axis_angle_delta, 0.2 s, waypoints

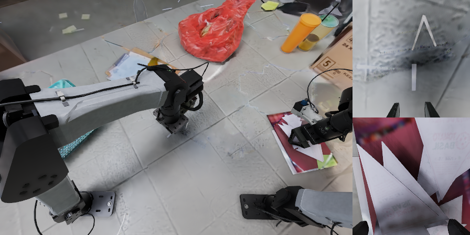R 223 -457 46, 2 -3 -100, 30 -95 4, 86. L 254 27 64, -1 0 -100, -68 -73 0, 29. Camera 58 7 558, 43 0 -90, 2 -100 0

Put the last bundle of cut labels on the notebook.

right position: -0.8 0.6 -1.6; rotation: 0.67 0.67 0.30 3.0; gripper: 9.2
left position: -0.6 -0.2 -0.6; rotation: 0.89 0.45 0.04 0.4; gripper: 3.0
